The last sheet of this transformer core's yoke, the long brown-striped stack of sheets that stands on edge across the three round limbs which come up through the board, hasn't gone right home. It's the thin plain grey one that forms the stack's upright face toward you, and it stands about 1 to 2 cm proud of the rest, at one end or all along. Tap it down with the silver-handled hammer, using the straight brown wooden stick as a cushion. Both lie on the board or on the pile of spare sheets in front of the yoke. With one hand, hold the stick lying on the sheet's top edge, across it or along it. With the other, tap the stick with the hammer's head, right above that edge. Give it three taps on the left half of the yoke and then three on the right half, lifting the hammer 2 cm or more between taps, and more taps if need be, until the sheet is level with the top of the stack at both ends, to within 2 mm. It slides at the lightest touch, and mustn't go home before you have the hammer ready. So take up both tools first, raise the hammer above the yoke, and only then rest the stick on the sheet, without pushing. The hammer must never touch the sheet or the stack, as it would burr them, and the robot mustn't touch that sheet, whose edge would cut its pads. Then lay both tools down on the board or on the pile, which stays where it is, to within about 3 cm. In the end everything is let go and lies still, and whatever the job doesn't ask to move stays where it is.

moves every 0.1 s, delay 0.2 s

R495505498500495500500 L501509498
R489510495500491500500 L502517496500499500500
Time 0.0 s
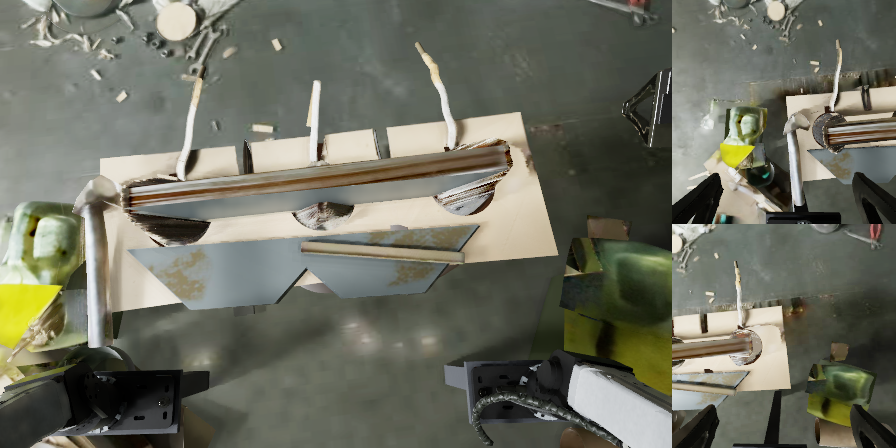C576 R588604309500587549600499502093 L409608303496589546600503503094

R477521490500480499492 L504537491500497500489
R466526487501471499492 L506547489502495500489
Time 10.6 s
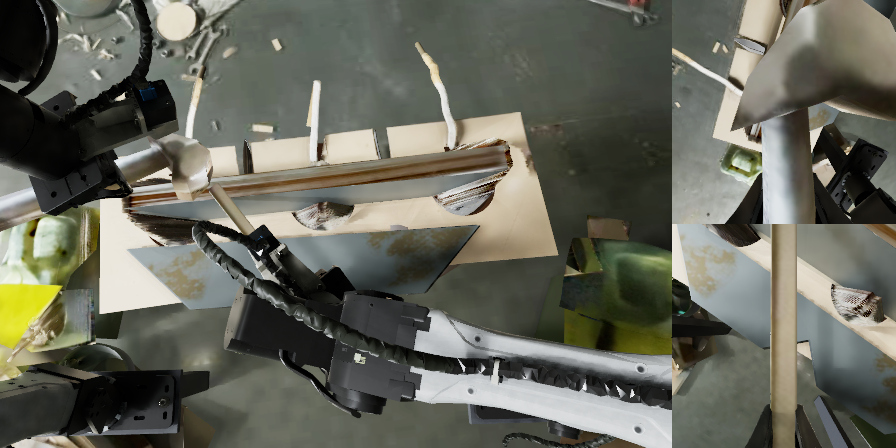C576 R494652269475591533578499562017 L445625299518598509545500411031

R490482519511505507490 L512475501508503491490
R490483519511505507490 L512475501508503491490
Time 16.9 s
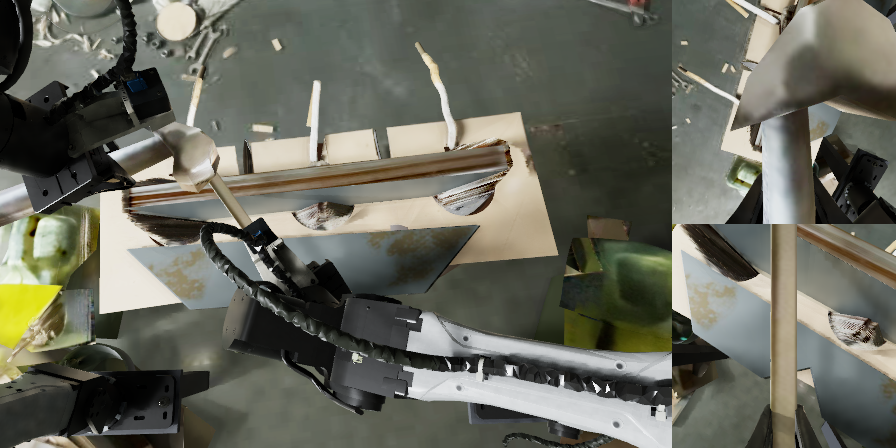C576 R490654274469585543581500558017 L448622299526595515543503410031

R506522498499499497490 L500544505
R505519498 L500537508503501500490
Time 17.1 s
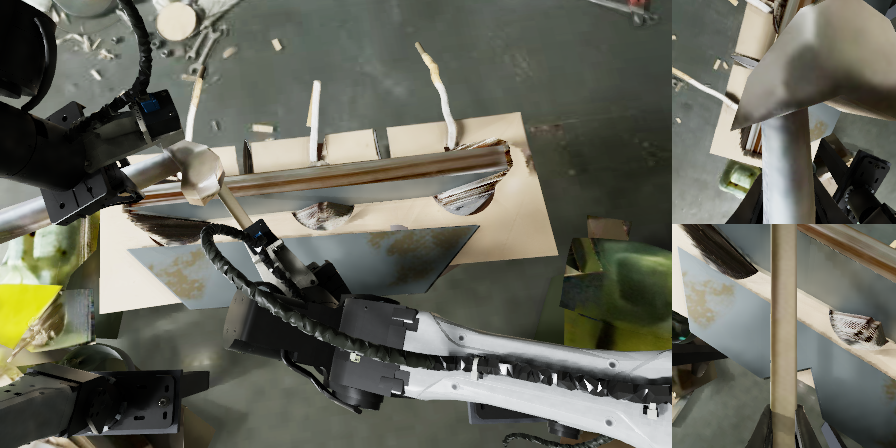C576 R490656274470585543581499558017 L448631297525596511542499409031

R504517498 L500535508504500500490
R504516498499499497490 L500537507504500500490
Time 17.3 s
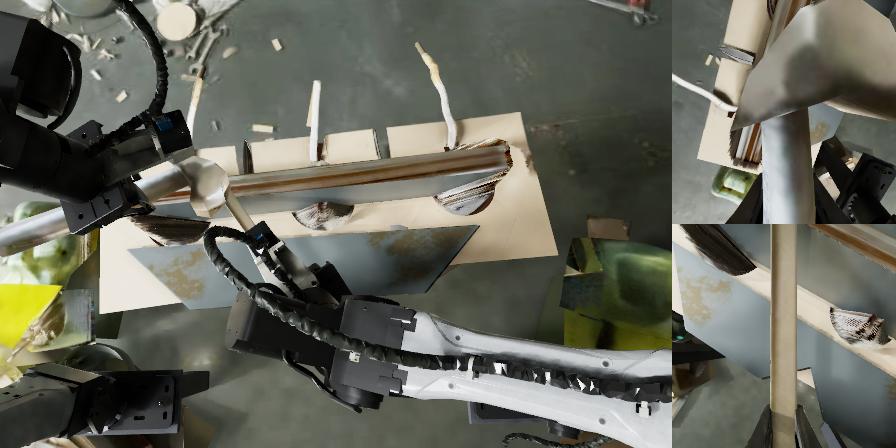C576 R490657274470585543581500558017 L448639297525596511542499409031

R505519498499499497490 L499541505
R506522498499499496490 L499543504
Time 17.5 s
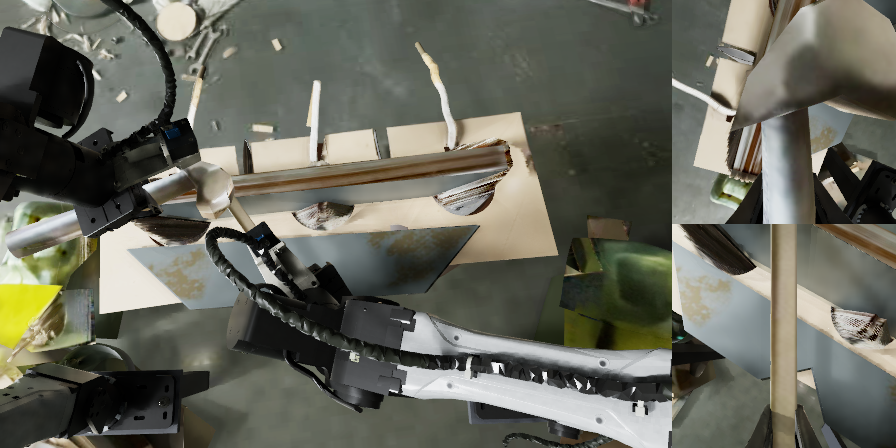C576 R490657274469585543581500558017 L448644298526596512542500409031

R507525498499499496490 L499513505
R504523498 L497484506
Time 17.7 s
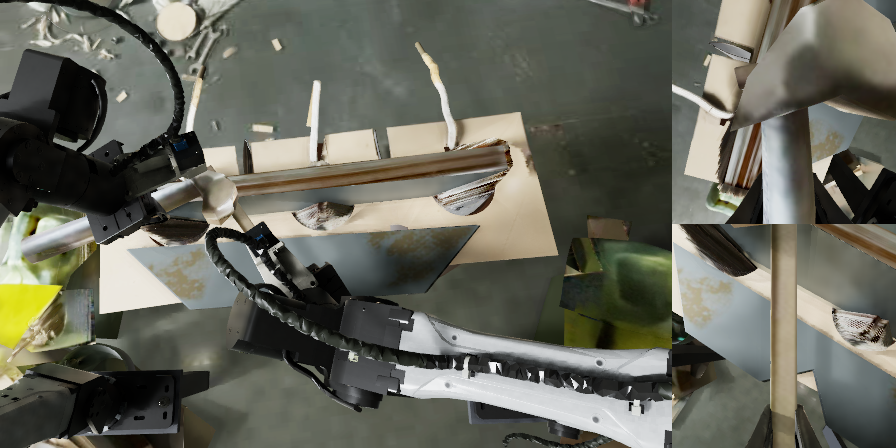C576 R490659273470585543581499558017 L449650297527596512542499409031

R503520498 L495464505
R505518497499499497490 L495451504
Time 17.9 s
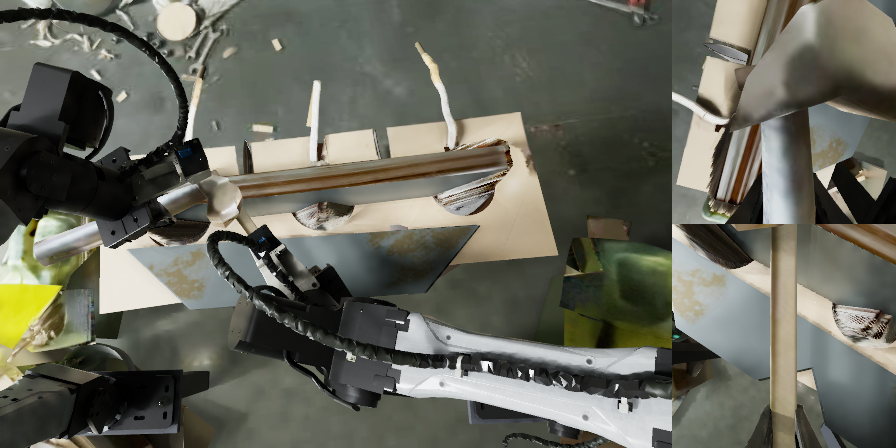C576 R490660274470585543581499558017 L449651298528595513542500409031

R507517497498499496490 L495474502
R508517496498499495490 L494504496497500503490
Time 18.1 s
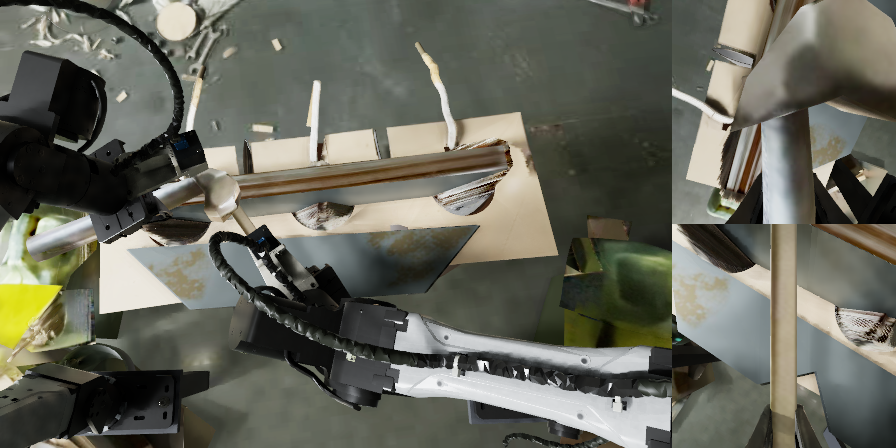C576 R489661274468584544581500558017 L450642300528595516542503409031

R509516496498499495490 L493531491494500504490
R509516496498499495490 L493542491494500504490
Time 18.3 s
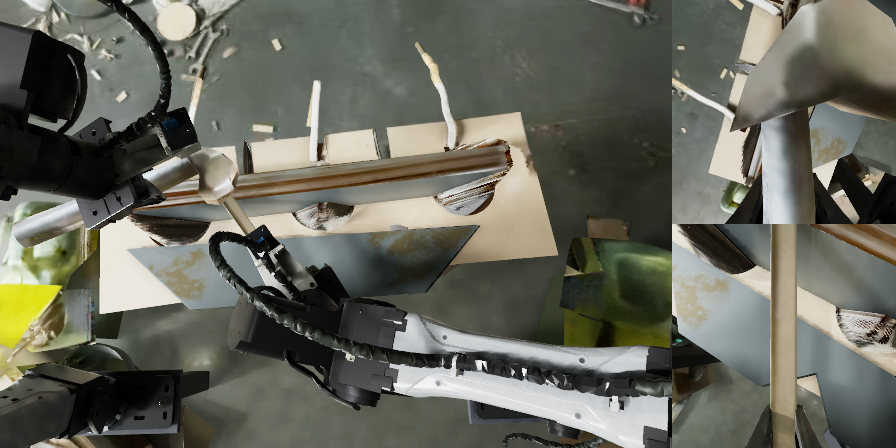C576 R489661274468584544581500558017 L450640300529594517542504409031

R509515497498499495490 L494542497497500503490
R509515497498499495490 L495539504
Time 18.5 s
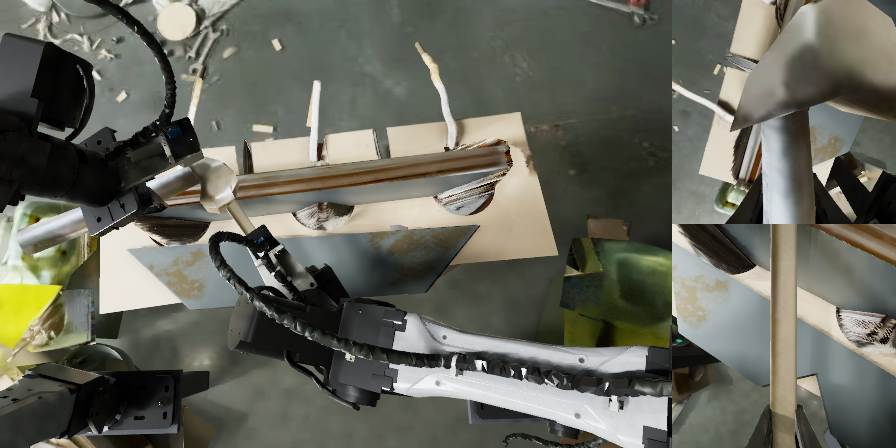C576 R489661274468584544581500558017 L449645298528595513542500409031

R509514496498499495490 L497509507
R509514496498499495490 L497481508
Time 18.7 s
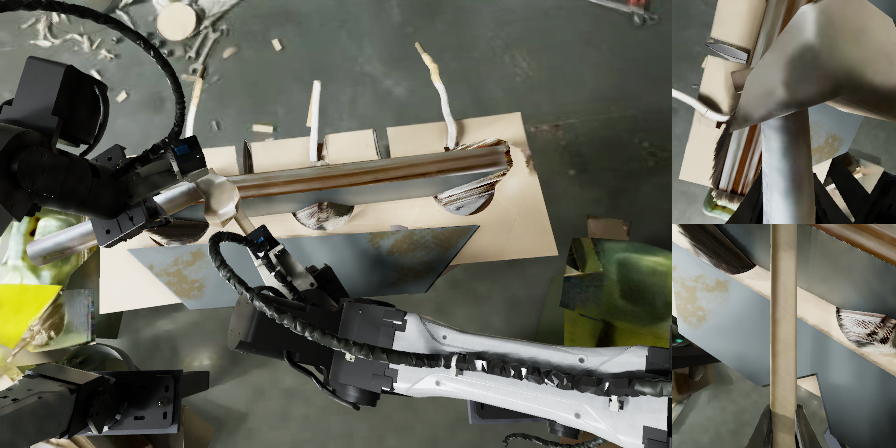C576 R489661274468584544581500558017 L449651297528595512542499409031

R509514496498499495490 L496464506
R509514496498499495490 L495451505
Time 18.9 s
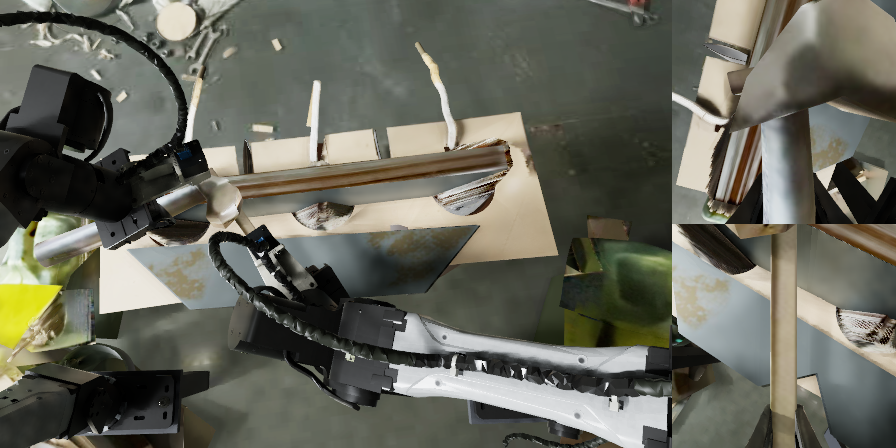C576 R489661274468584544581500558017 L449651298528595513542500409031

R509514496498499495490 L495475502499499503490
R509514496498499495490 L494506496496499504490
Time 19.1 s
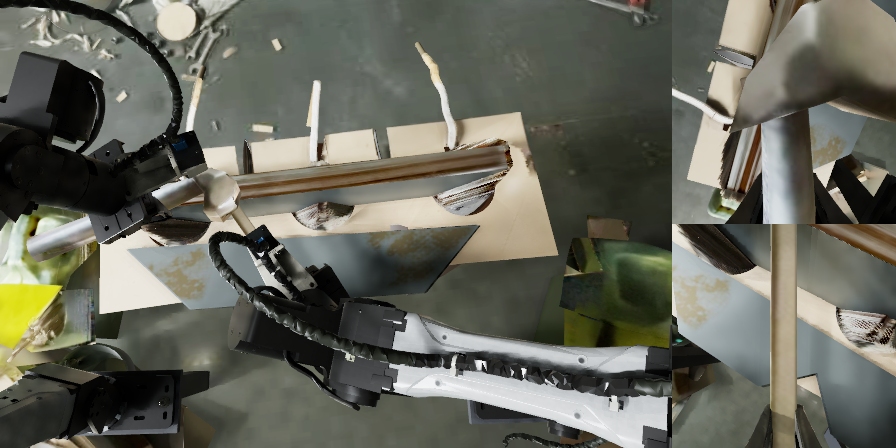C576 R489661274468584544581500558017 L450642300529594517542503409031

R509514497498499495490 L493535491492499504490
R509514497498499495490 L492545492493499504490
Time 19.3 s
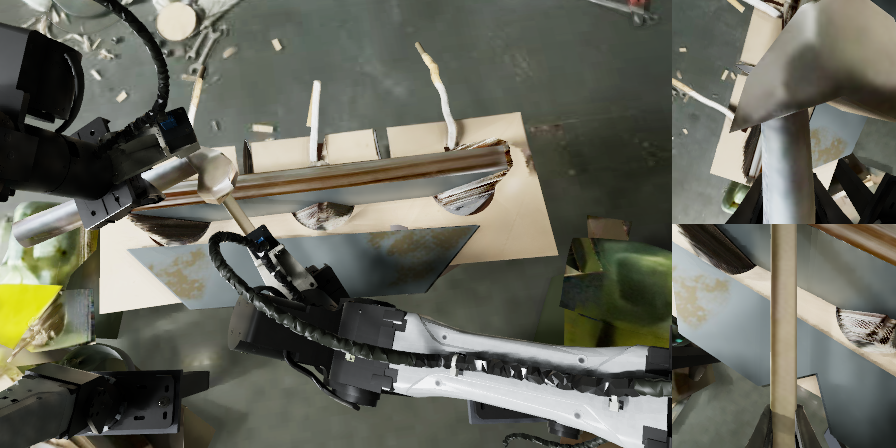C576 R489661274468584544581500558017 L450638301529594519542505409031

R509513496498499495490 L494546498496499503490
R509513495497499495490 L496543504
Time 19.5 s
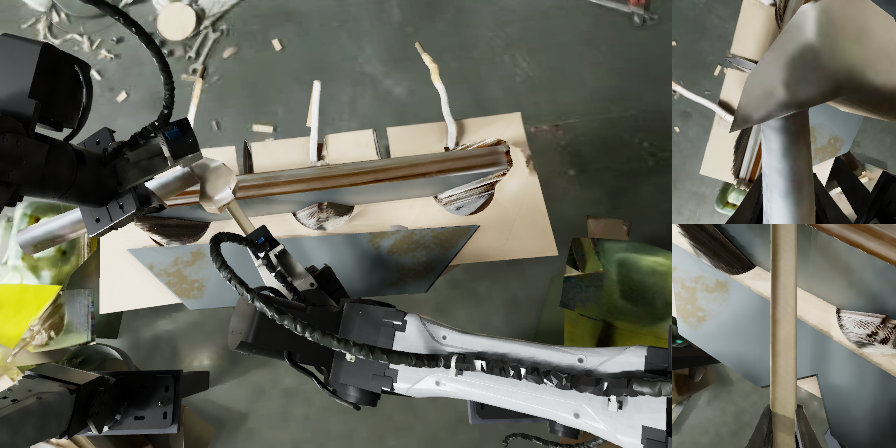C576 R489661274468584544581500558017 L449645298528595513542500409031

R509512495497499495490 L497511508
R509512496497499495490 L497482508
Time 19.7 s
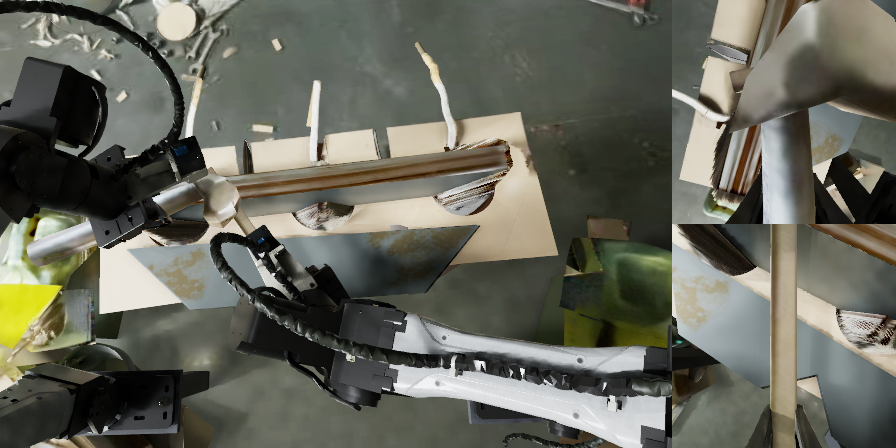C576 R489661274468584545581500558017 L449651297528595512542499409031

R510505495498499495490 L496464507501499503490
R510497495498499495490 L496450505500499503490
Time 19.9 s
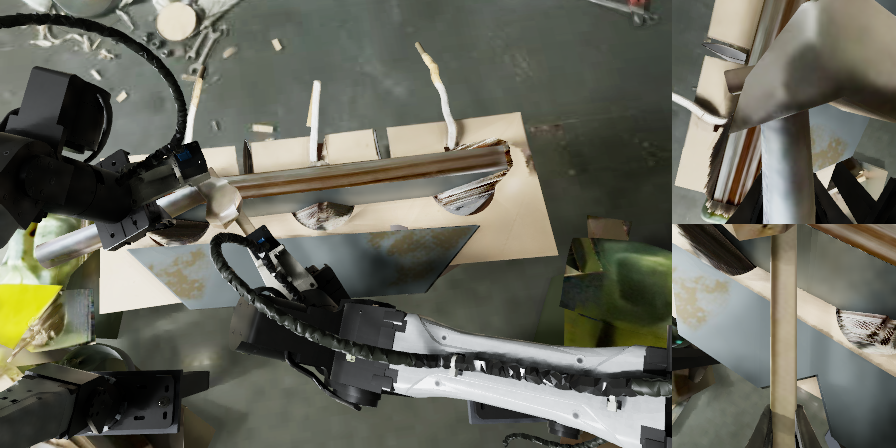C576 R489661274468584545581500558017 L449651297528595513542500409031

R523484497499499496490 L503461503499499503490
R536471500499499496490 L509479498496499504490
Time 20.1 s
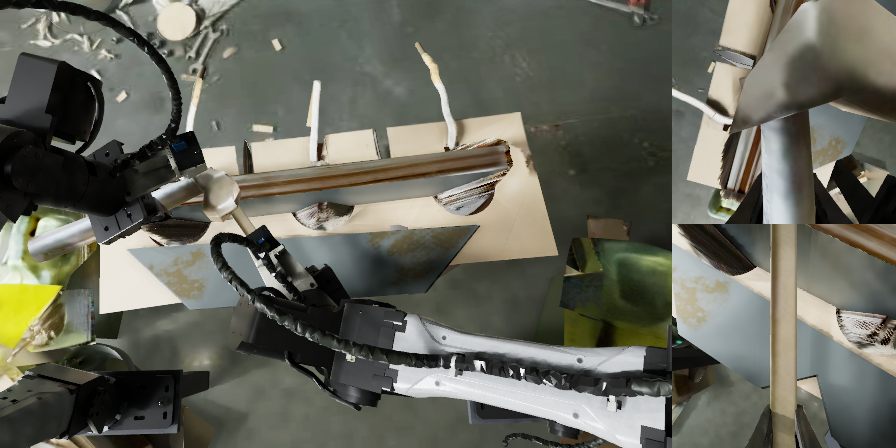C576 R489661274468584545581500558017 L449642300529594517542504409031

R556469503500499497490 L528496496492499504490
R566473507 L543501498492498504490
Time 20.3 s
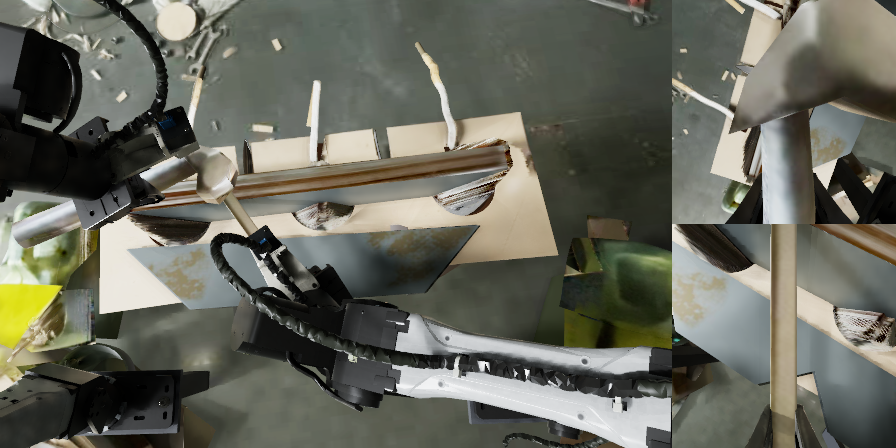C576 R493659274471585544581498558017 L451635301530593520541507409031

R574485508 L557500507495497503490
R573493506499497498490 L563497514499494501490
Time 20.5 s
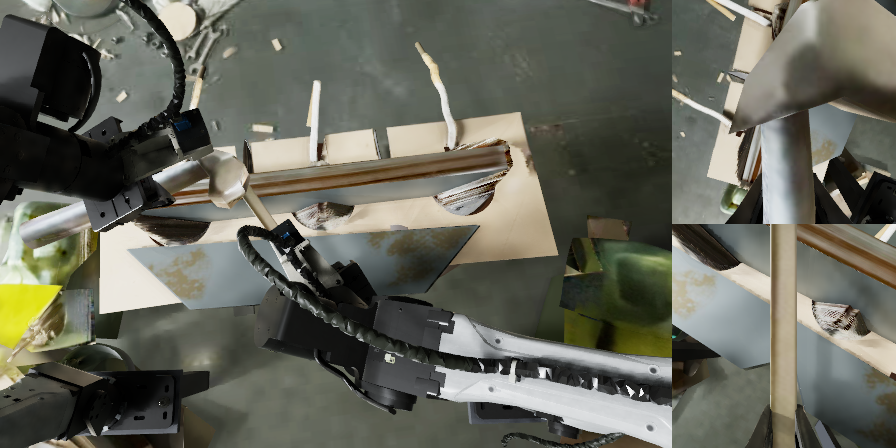C576 R503653275470584546582498557017 L458636298529595514538502407031

R570496505499496498490 L564497519501492501490
R568498504499494499490 L565498522502491501490
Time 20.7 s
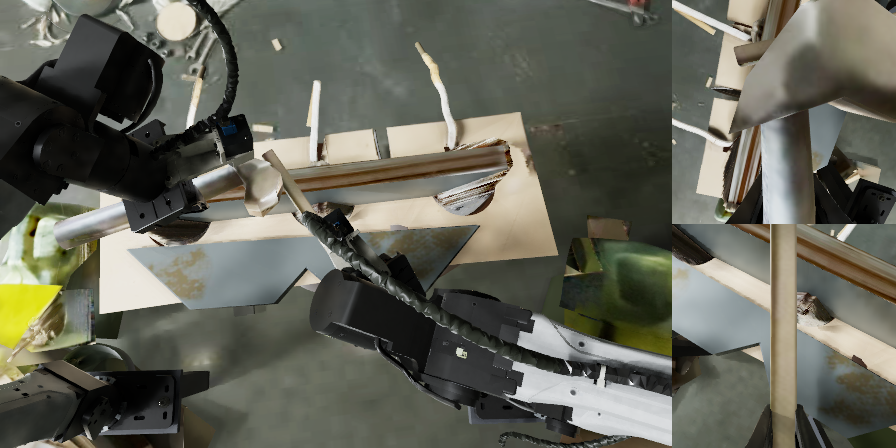C576 R519652278472584546584498555017 L472635298529595510535499406031

R567499504499493499490 L565498524503491501490
R566501502498492499490 L567498525504492500490
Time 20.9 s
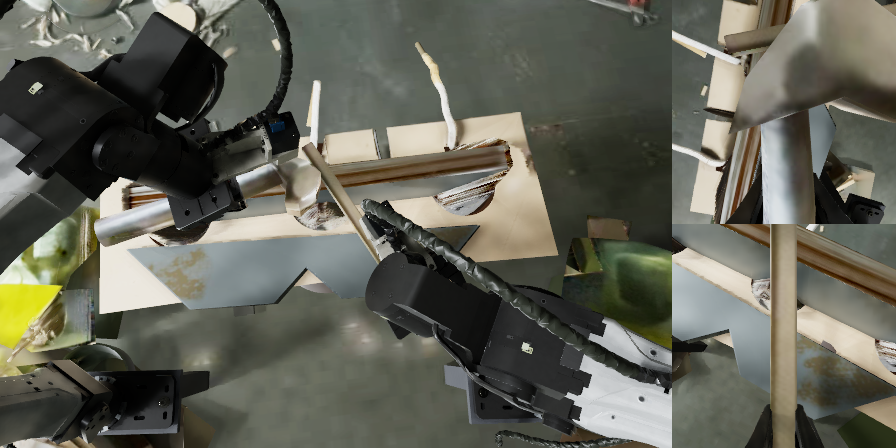C576 R528652279473584547584498554017 L481635298529595509535498407031

R559506500498491498490 L565498524504492500490
R553511497498488499490 L563498524505492500490
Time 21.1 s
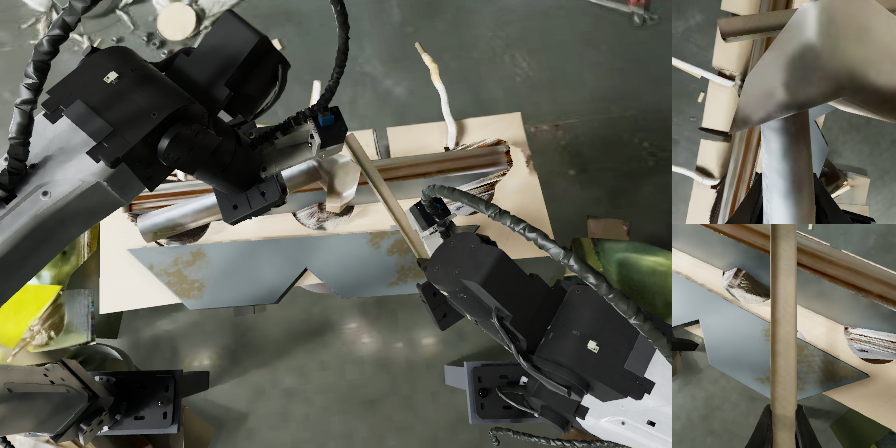C576 R541651282474584548586498551017 L492635300529595509536497407031

R530517493498486499490 L548498521505492500490
R510519491498485501490 L532498517504493501490
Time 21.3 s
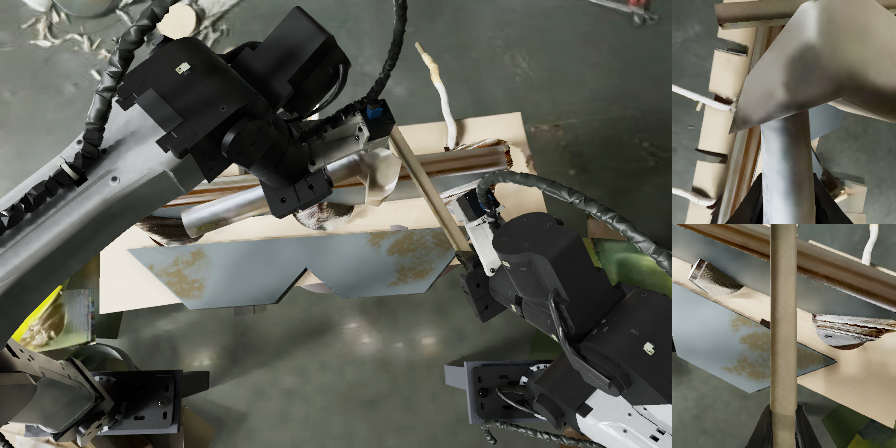C576 R556653284478584549588496547017 L507635302531594510537497407031

R491511490499483502490 L512498513504494503490
R488501495502488504490 L501497513504494503490
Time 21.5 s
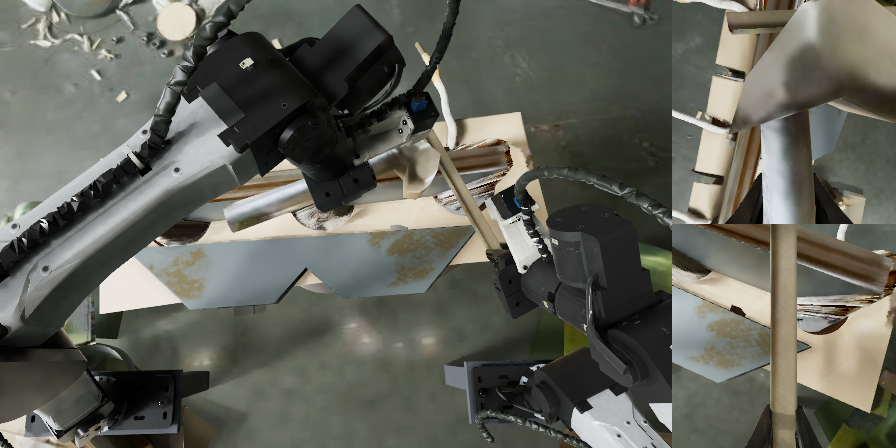C576 R558656283478586546587496550017 L513636302532594509537497407031

R490494500503492505490 L496497514505495503490
R491494501503494505490 L495497513505495503490
